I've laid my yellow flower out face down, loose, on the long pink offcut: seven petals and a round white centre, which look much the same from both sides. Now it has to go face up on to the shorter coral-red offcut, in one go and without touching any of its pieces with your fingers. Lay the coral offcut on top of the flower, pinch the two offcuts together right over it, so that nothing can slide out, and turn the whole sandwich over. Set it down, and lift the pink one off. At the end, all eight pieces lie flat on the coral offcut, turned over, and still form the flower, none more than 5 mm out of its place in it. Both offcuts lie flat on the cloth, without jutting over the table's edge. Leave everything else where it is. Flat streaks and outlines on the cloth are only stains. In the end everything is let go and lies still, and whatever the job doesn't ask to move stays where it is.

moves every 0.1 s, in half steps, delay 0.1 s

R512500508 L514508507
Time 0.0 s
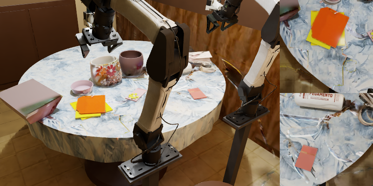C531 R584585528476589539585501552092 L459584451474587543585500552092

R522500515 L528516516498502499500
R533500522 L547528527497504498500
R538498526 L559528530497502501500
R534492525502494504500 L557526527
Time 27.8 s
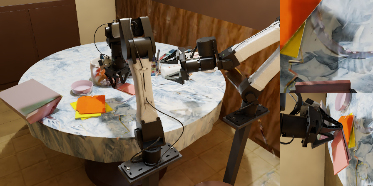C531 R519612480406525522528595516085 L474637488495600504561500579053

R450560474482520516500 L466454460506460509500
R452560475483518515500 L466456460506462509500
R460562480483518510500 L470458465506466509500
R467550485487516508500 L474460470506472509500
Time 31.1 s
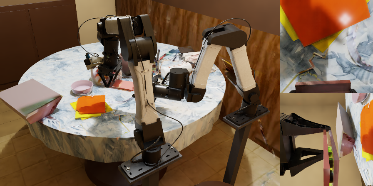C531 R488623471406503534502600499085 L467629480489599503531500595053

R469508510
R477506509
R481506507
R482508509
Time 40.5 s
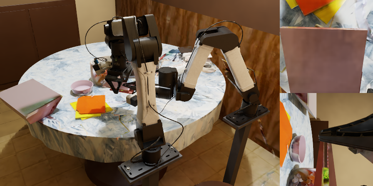C531 R481627477404499529500400499013 L479631473500600500533500595092

hold
L501502503
L501504506
L501504506
L501504503
L502504501
L502504501
L502504501
L502504501
L502504501
L502504501
L502504501
L502504501
L500504500
L500504500
hold
L499504502499500502467
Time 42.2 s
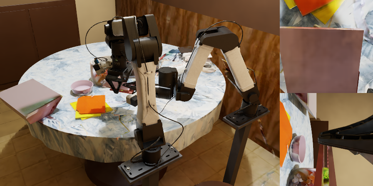C531 R481627477404499529500400499013 L479631474499600500532500595092

L499504502499500502467
L500504500497500501484
L500504500498500499495
L500504500498500499495
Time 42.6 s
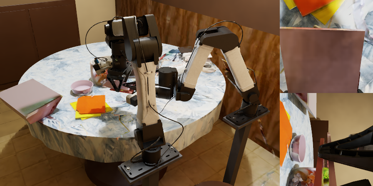C531 R481627478404500530500400500013 L479631474499600500532500595064

L500502500498500499495
L500502500498500499505
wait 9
R500498500500500500540
R501498498500500500540
R500502500501500498540
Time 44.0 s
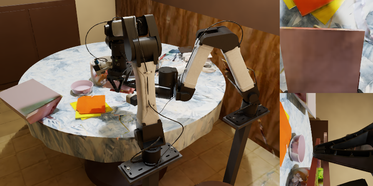C531 R481625478405498530502400500051 L479632474500600498533502595064

R500512500501500496540 L499490502
R500516500502500494533 L497490501
R502514501501500496513 L498490499
R502506501 L499492497
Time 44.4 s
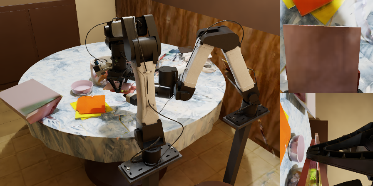C531 R481626478404499530501400500091 L479632474500600499532501595064

R501506498 L499492497
R500506500 L499492497
R511500498 L499494497
R522492493 L499496497
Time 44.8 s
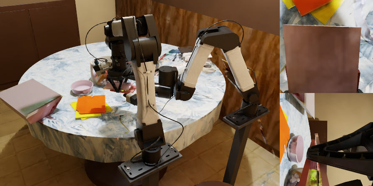C531 R481625478404498529502400499092 L479632474500600499532501595064

R542488488
R560484483
R570486479
R574490480
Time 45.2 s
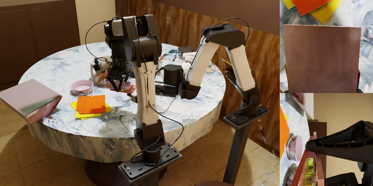C531 R487622474404498527502400499092 L479631475500600500532500595064

R574492483499504494500
R574498487498506492500
R577496490495508479500 L508512496
R580496489491508467500 L516522494
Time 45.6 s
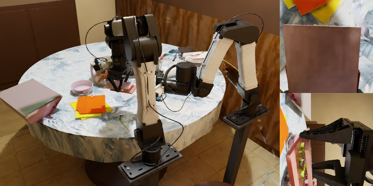C531 R498620470403503526497400499092 L479632474500600499532501595064

R585482502485508465500 L532538492501500503500
R587470518481510470500 L546548490
R581480538480510469500 L553556485
R570488550479510467500 L553560483
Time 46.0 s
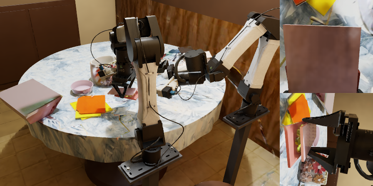C531 R513616471408528527472404503092 L486640472500600500534500594064

R539488539482506480500 L537540489501494503500
R529474536481502485500 L535540488499494504500
R538484543481500475500 L537544491504494505500
R531488536485500480500 L533538491
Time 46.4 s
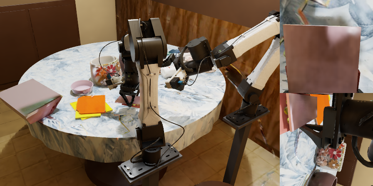C531 R522616480416547529454412511092 L493648470499600501534499594064

R527476531484498484500 L524538490498496503500
R530486530486496478500 L517534497499496504500
R532488534489496478500 L515536496499496504500
R515486517492494490500 L511526495497496505500
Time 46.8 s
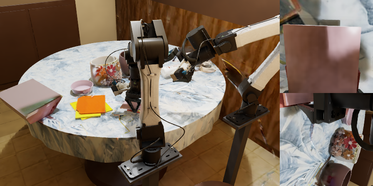C531 R528613487423558527445419519092 L497654468499600502533499594064

R512490511492494490500 L502524497497498505500
R518498512493496486500 L500526500
R518496517493498486500 L499530497
R513498516493498488500 L501530496495498504500
